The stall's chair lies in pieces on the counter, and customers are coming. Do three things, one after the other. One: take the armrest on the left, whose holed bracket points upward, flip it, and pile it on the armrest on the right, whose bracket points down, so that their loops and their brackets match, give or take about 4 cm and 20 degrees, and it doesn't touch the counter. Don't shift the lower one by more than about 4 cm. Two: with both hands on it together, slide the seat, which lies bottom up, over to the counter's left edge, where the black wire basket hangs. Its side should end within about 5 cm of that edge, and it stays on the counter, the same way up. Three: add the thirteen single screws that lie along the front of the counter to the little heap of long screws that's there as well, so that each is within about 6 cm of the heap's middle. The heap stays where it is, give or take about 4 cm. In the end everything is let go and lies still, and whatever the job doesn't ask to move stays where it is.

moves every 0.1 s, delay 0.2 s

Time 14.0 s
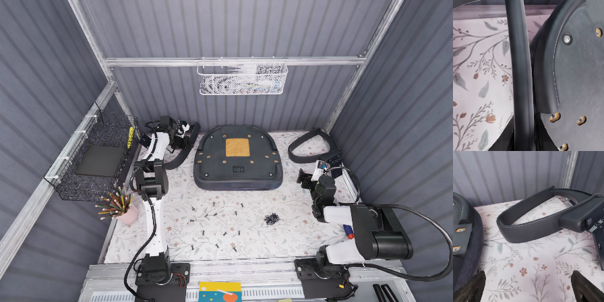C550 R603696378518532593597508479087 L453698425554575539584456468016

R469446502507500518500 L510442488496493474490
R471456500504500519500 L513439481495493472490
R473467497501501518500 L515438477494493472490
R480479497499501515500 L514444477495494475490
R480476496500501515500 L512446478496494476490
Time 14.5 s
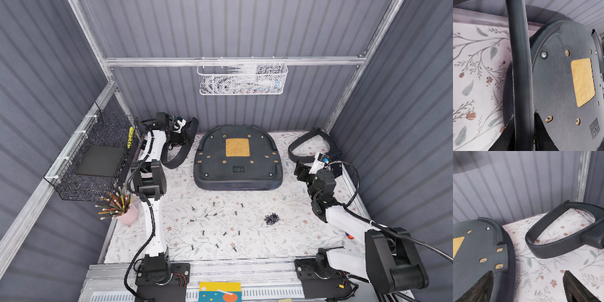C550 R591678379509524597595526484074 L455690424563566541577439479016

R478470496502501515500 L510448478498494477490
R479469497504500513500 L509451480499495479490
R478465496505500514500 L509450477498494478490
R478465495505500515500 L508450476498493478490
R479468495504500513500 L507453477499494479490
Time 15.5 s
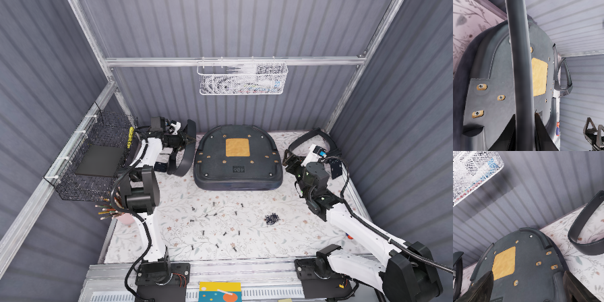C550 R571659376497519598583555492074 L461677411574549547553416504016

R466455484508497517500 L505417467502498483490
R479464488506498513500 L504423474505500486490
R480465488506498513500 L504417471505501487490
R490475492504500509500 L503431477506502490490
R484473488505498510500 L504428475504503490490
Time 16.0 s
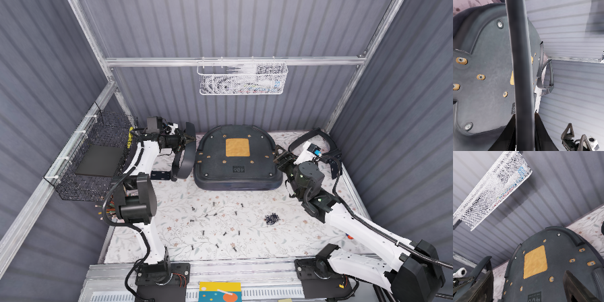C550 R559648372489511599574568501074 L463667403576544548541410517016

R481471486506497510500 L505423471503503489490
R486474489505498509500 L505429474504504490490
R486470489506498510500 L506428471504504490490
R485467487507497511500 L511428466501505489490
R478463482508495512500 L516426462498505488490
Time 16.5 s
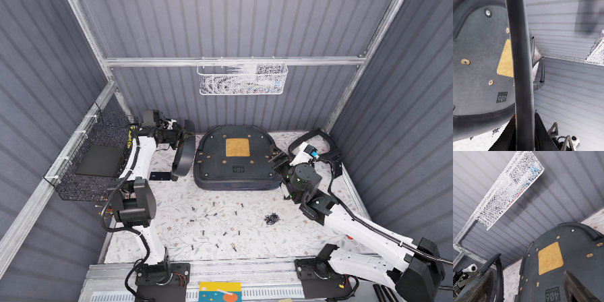C550 R551643368484507599568573505074 L464656399578543546535410524016

R484469486507496510500 L515435465500505489490
R487469487507497510500 L516439465498506488490
R486469484507496510500 L525444462494507487490
R479465478508493511500 L533443459491508486490
R479464477508493511500 L535448461490509486490
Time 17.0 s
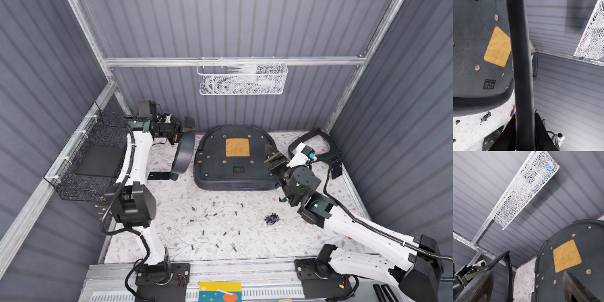C550 R544637363479501598561578513073 L467643394579542544531410530016

R481464476508493511500 L539460462486509485490
R483464475508493510500 L540469465483509485490
R483466474507492509500 L539479469481508485490
R485465473507492509500 L542482471481509485490
R486465471508491508500 L542483472482508485490
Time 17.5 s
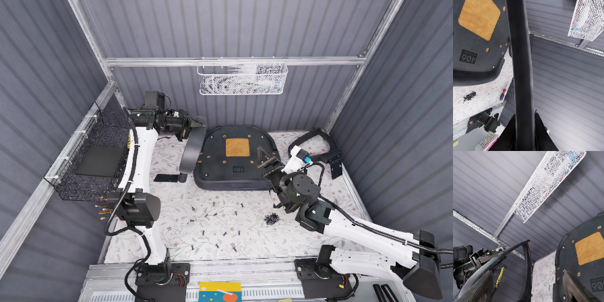C550 R534630354468492595552582524073 L480631384585541533527412539016

R487465471508492508500 L541482474483508485490
R488466469508491507500 L542484475484508485490
R489467469507491506500 L542487477485508485490
R491468470507491505500 L539489478485508485490
R496472478506494505500 L527483480489506486490
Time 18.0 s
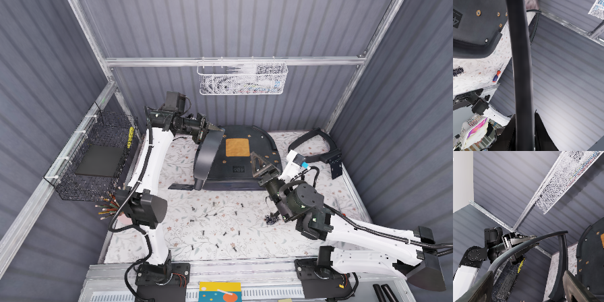C550 R526623344457484589542583535073 L497632378590540520524419553016

R498476481505495504500 L521477480492506486490
R499479483505496503500 L518473480493506486490
R498479483504495503500 L517473478494506487490
R500479484504496503500 L515472477494506487490
R501480486504497503500 L513472475494506488490
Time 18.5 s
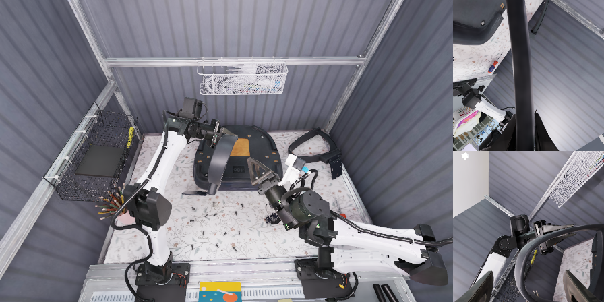C550 R522618336450479584536583542073 L509637376592537513522425562016

R501482488504497502500 L509470475495506488490
R501483490503497502500 L506468476496506488490
R501483490503497502500 L505468476496506488490
R501483489503497502500 L505467474496506488490
R501484490503497502500 L505466473496507488490
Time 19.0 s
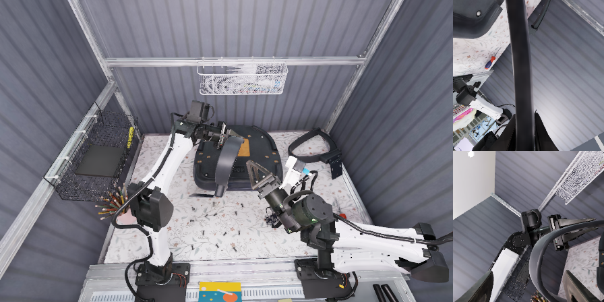C550 R521616332447477582534583545073 L515639375593535510521427565016

R502486492503498502500 L502465473497506489490
R503487494503499502500 L499464474498506489490
R503487495503499502500 L497465475499506490490
R503488496 L496465476499506490490
R503488496 L496465476499506490490
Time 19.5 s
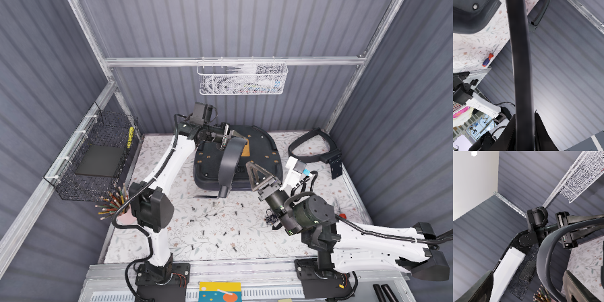C550 R520614330446476580532582546073 L518639375594534509519428567016

R503489496 L496465476499506491490
R503489496 L496466476499506491490
R503489496 L496466475499506491490
R503489496 L496466475499506491490
R503489496 L496466475499506491490
R502490496 L496466475499506491490
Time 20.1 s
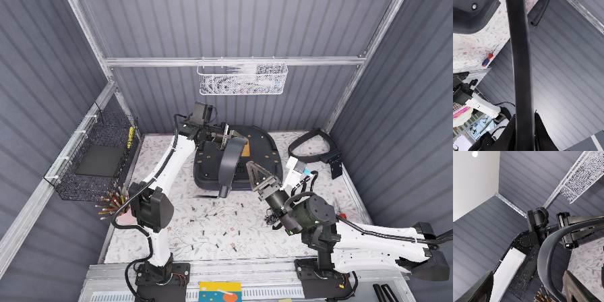C550 R520614330446476580532582547073 L518639375594533509519428567016

R502492497 L496466476499506491490
R500496499 L496468477499506491490
L497475481499506492490
L498483486498505494490
L498489490498504495490
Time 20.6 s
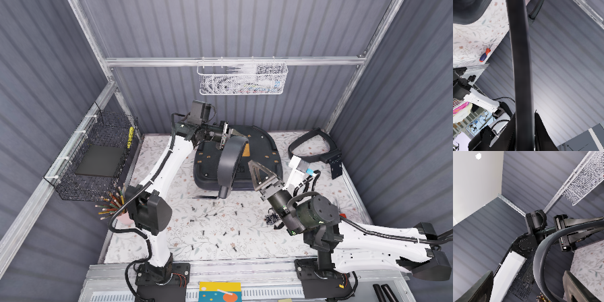C550 R521612330446474580531582548073 L517634372595530508517427566016

L498491491498504496490
L498491491498504496490
L498490491498504496490
L499490490498504496490
L499490490498504496490
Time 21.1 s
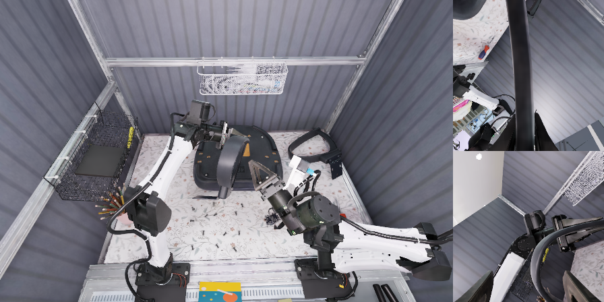C550 R521611330446473580531582548073 L517633371595529507517427566016

R486502506 L498490490498504496490
R474504512499499501500 L498490491498504496490
R463506516 L498490491498504496490
R462507518498498502500 L498490491498504496490
R466504516499498504500 L498490491498504496490
R473497514499498506500 L498490490498504496490
R483496509499498506500 L499491491498503496490
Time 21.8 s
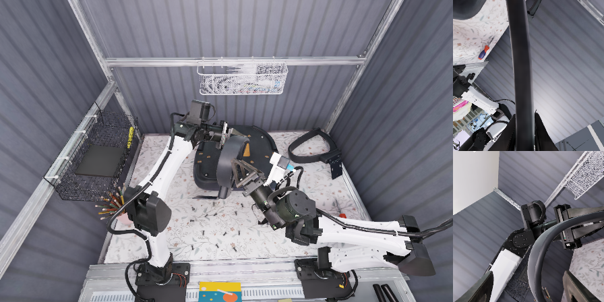C550 R509615334445476580533581548073 L517633371596529507517427566016

R485497508499499505500 L499492493499502497490
R487498508499499505500 L499493494
R485499508499499504500 L499493495
R490502507 L499494495
R492501505 L498494496
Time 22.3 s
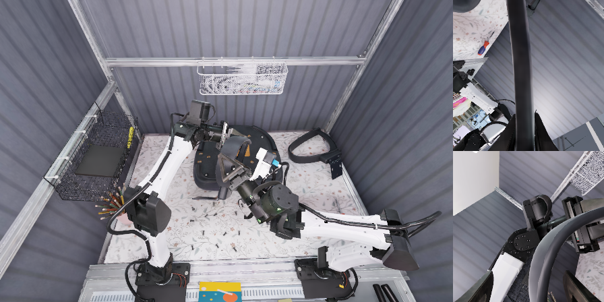C550 R501614338445474579530582548073 L518632370596527504517428567016

R492501505 L498495496
R490501505 L498495496
R489502505 L498495497
R489502505 L498496498
R488503505 L499497498
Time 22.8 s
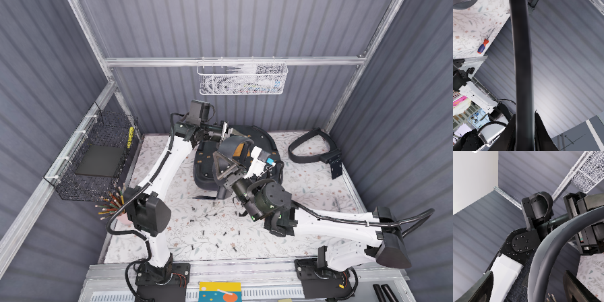C550 R498614339445474579530583548073 L517632369597526503517428567016

R490504504 L500498498
R492505503 L502498498
R493505502 L502499498
R494505502 L502499498
R494505502 L502499498
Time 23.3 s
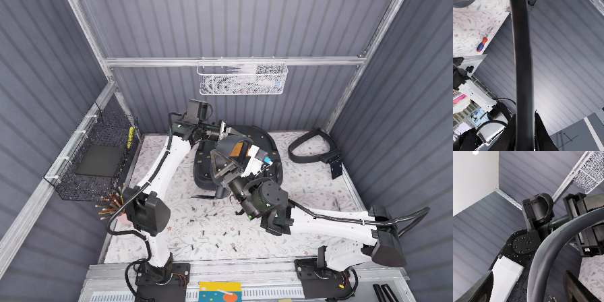C550 R496613340446473580529583548073 L516631370597524503516428567016

R494505502 L502499498
R494505502 L502499498
R494505502 L502499499
R494505502 L502500499
R495505501 L502501500
R495505500 L502502500
R495506500 L502502500
R495505500 L502502500
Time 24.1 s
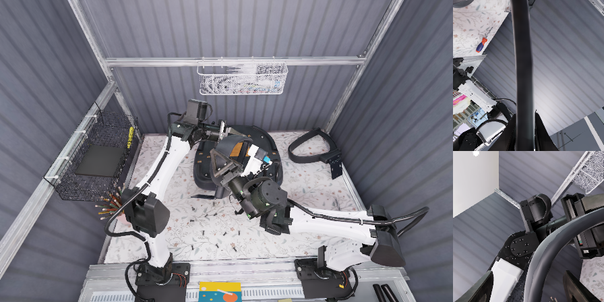C550 R496613341446473580528583548073 L516630369597524503516427566016

R495505500499499500460 L503502501
R495505500499499499460 L503502501
R494504498500498500460 L502504503
R494503496500497500465 L502507507500497503490
R495505497499498500473 L502507508500497503490
R496507499497499501477 L502504510502496503490
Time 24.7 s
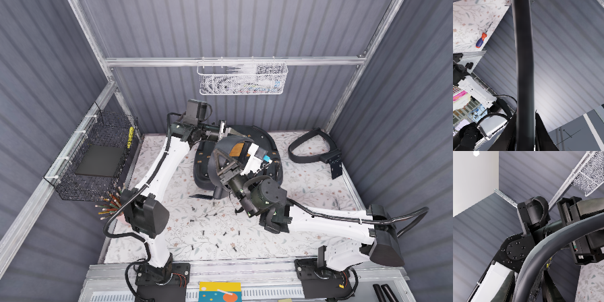C550 R496613342446472579530582549026 L516629367597523500517428567016

R496507499497499501477 L502504510502496503490
R497507499497499501477 L502504510502496503490
R504494498499500505490 L501507511503496503540
R511480497501501509490 L500509512504497503540
R511479496502500509490 L500510512504497503540
R517463492506499513490 L499517513503498504523
R524451490508500516490 L499522515502498505517
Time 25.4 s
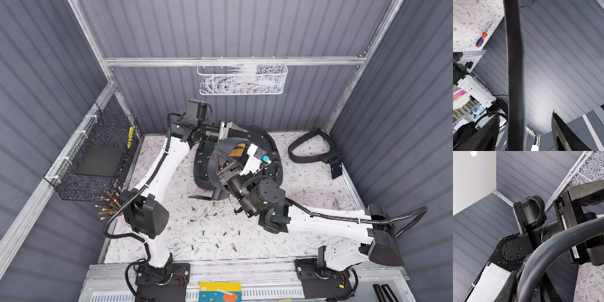C550 R496615343447474581531583547024 L516629367597523501516428568056

R523451490508500516490 L485519515502498505507
R523452490508500516490 L472515515502498504500
R523452490508500516490 L462512513500498504500
R523452490508500516490 L454512513498498504500
R536453497507500510490 L458513509497500504500
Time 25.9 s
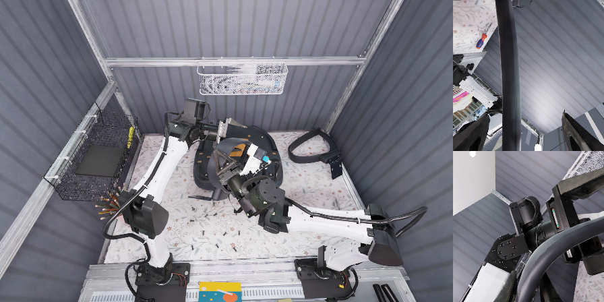C550 R496615343448474581530583546024 L513627367597523502516425565076

R549455505506500504490 L463517508495501503500
R554457508505499500490 L470526510492502504500
R559463512504499496490 L480535513490501504500
R552475511503498491490 L488537514490501504500
R538486507502495488490 L494536512490501503500
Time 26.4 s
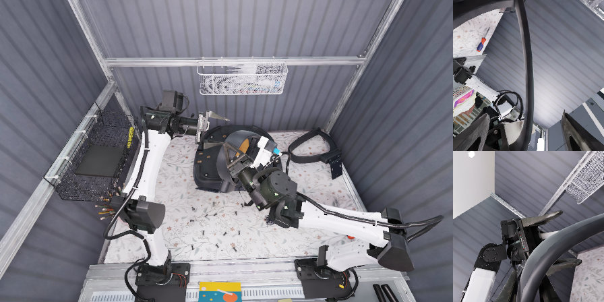C550 R506609347448476582533583546023 L499619367597522506515421560076

R533492508501494486490 L495533514491501503500
R533491509502494485490 L495532516491500503500
R531484506503494488490 L495532517492500503500
R531474503506495491490 L495531518492499502500
R529468499508495493490 L495530518492499502500
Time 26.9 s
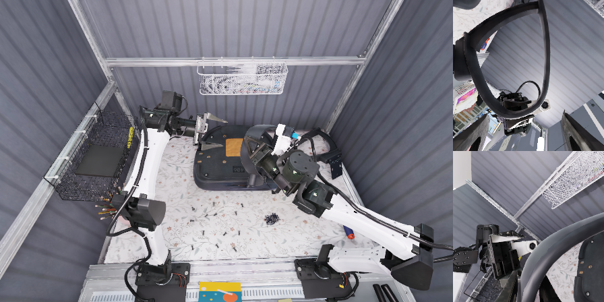C550 R521616357444496583552576539022 L498620366597523504516423561076

R529465499510496493490 L495530518492499502500
R530464500512497492490 L495528517493499502500
R532465503513498491490 L495528517493499502500
R531466504513499491490 L495528518493499502500
R529467505514499490490 L495528517493499502500
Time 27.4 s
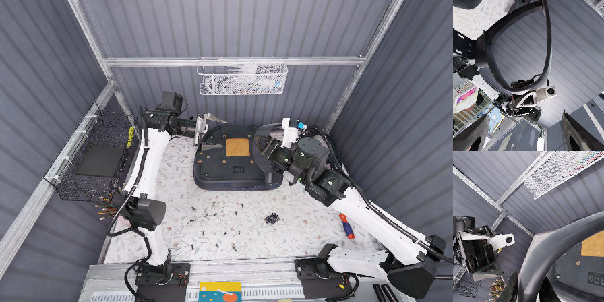C550 R530621363441514580563570535022 L498621366597523504516423562076

R527469506514499489490 L495528517493499502500
R526472509514498488490 L495528517493499502500
R525476512513498487490 L495528517493499502500
R524480515512498485490 L495528517493499502500
R523482515512498484490 L496526516493500502500
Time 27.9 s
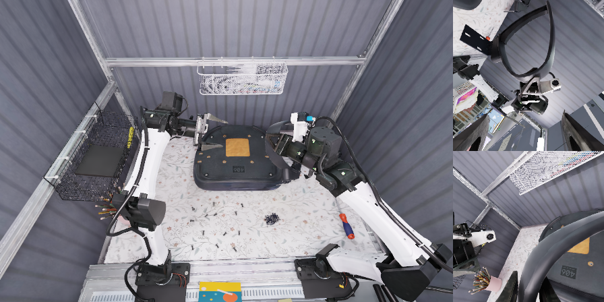C550 R541624368442525578572561533022 L498621366597523504516423562076

R523483515512498484490 L496524515494500502500
R523483516513498484490 L496524515494500502500
R524484517513499484490 L496521513495499502500
R524485519513499483490 L496518511495499502500
R524486519513498482490 L496518512495499502500
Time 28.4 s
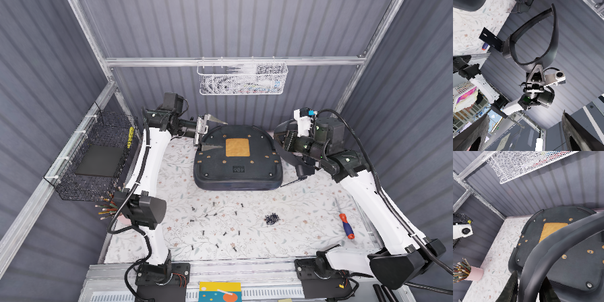C550 R550630374446540574580551531022 L498623367597524503517424563076

R525487520513498482490 L496518512496499502500
R526488521512498481490 L496518512495499502500
R526490521512498481490 L496518512495499502500
R526492521511498481490 L496518512496499502500
R525496521510498481490 L496518512496499502500
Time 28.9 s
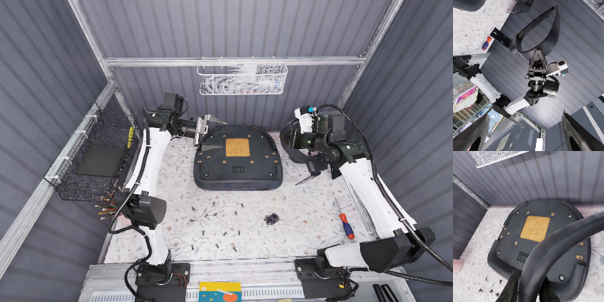C550 R558637380452553570587540530022 L498623367597524503517424563076

R526498521509498480490 L496518511495499502500
R526499521508498480490 L496518512495499502500
R527500522508498480490 L496518512495499502500
R528501522508499479490 L496518512496499502500
R529503523508499479490 L496518511496499502500
